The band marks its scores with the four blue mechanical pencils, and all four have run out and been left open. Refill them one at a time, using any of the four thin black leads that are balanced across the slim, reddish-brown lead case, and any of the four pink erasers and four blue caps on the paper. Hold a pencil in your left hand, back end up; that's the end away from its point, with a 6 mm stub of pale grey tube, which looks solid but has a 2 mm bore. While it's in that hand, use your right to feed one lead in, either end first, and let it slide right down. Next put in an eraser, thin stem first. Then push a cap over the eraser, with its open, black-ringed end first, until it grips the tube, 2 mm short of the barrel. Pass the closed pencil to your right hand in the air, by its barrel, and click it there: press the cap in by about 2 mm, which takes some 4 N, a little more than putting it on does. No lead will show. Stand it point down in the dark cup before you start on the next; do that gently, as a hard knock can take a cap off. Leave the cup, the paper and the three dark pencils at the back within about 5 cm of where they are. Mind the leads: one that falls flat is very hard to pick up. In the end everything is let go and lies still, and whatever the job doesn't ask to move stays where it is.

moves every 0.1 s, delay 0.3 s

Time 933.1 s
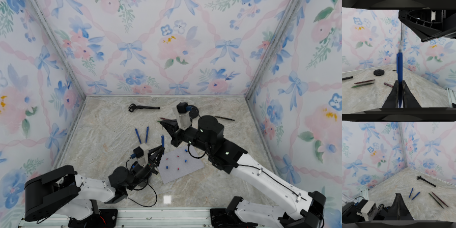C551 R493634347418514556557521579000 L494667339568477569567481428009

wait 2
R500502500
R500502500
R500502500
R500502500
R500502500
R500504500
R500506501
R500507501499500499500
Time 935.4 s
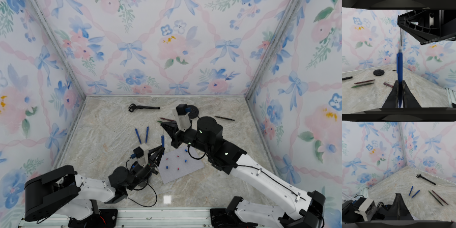C551 R493638347419517555558522579000 L494667339568476569566481428009

R500501501500500500508
R499502501
R499503501
R499503501499500499500
R499503501
R499503501
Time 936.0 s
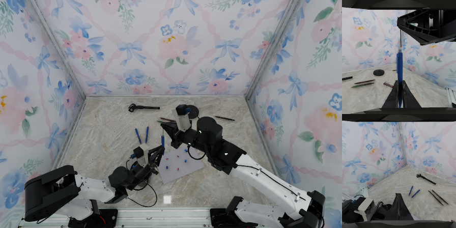C551 R493639347419518555558522579000 L494667339568476569566481428009

R499505501
R499508501498500498500
R499507501
R499505501
R499505501
R499505501
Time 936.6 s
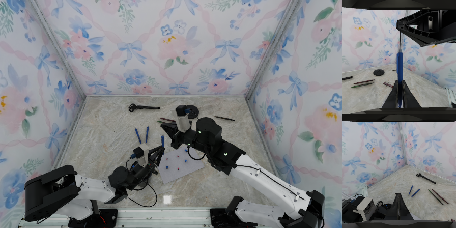C551 R493640347419518555558522578000 L494667339568477569566481428009

R499505501
R499505501
R499504501
R499503501
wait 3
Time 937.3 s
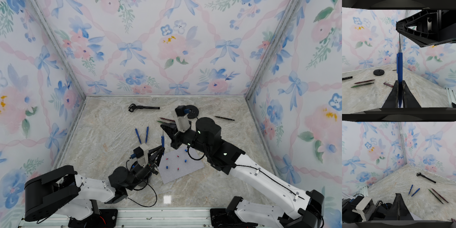C551 R492641347419520555558522578000 L494667339568477569566481428009

R500503500
R500504499
R501508498
R501511497
R501513496
R501509497 L500498500
R501504497 L500497500
R501504498 L500497500
R501504498501501500518 L500497500
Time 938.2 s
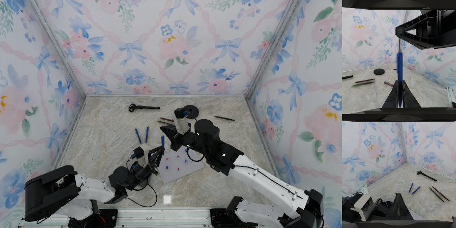C551 R492644346419521554558523578000 L494668339568478569567481428009

R501504498501500500518 L500497500
R500502498501500500510
R500498497 L501502501
R500497497 L501504501
